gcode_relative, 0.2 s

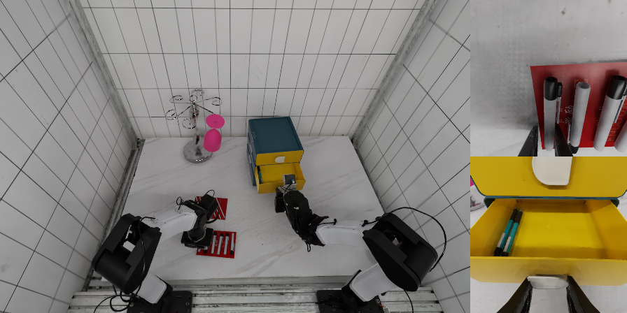R 365 -123 117, 91 10 -40, 12 -99 0, 38. L 191 196 16, -2 2 -100, -15 -99 -1, 15. Camera -125 73 906, 64 -1 -77, -1 -100 1

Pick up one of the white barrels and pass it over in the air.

T1 G91 G1 X-20.1 Y-2.3 Z0.0 A0.0 B0.0 C0.0 S28.3
T2 G91 G1 X0.0 Y0.0 Z0.0 A0.1 B0.2 C0.0 S15.1
